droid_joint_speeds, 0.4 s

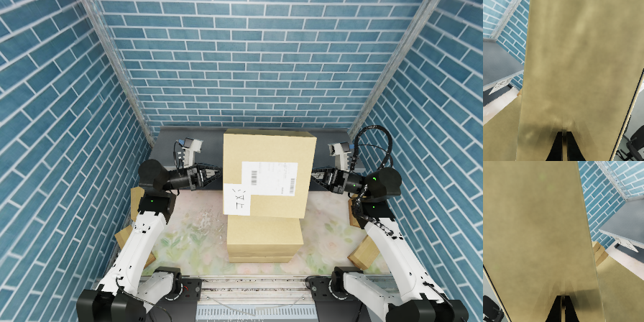R joints -1 58 50 29 -77 63, 246 -143 408, 23 97 8, 71 -11 -70, 3. L joints -5 62 52 27 74 -58, 251 121 410, 17 -98 8, -74 -8 67, 3. Camera -103 70 881, 64 -2 -77, -1 -100 2

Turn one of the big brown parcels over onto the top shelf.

[0.41, 0.13, 0.14, -0.19, 0.46, 0.43, 0.97, 0.37, 0.03, -0.08, 0.72, 0.25, -1.26, 0.96]
